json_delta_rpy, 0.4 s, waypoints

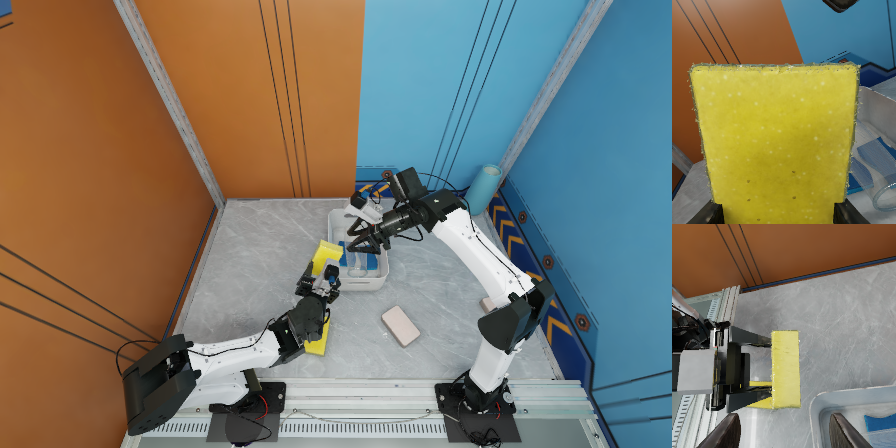R 299 26 317, -8 85 -52, 98 -3 -20, 55. L 281 106 225, 99 -10 -2, -10 -92 -39, 55. Camera -113 56 881, 64 1 -77, 1 -100 -1

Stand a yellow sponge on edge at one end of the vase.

{"right": {"position": {"x": -4.8, "y": 44.8, "z": -26.7}, "rotation": {"roll": -0.4, "pitch": -1.9, "yaw": -1.4}, "grip": 0.58}, "left": {"position": {"x": 0.4, "y": -1.3, "z": 4.8}, "rotation": {"roll": -0.7, "pitch": -0.5, "yaw": -0.2}, "grip": 0.54}}
